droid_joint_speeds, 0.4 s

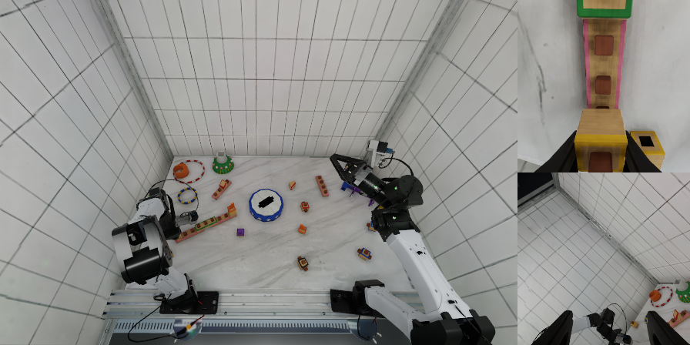R joints 10 57 53 25 -45 64, 299 -164 455, 61 75 25, 62 -26 -74, 62. L joints 24 92 55 -52 0 86, 242 412 53, 1 1 -100, -88 -47 -1, 31. Camera -129 61 893, 65 0 -76, 0 -100 0

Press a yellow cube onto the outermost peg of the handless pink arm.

[0.00, 0.00, 0.00, 0.00, 0.00, 0.00, 0.32, 0.00, 0.00, -0.02, 0.03, 0.00, 0.00, 1.00]
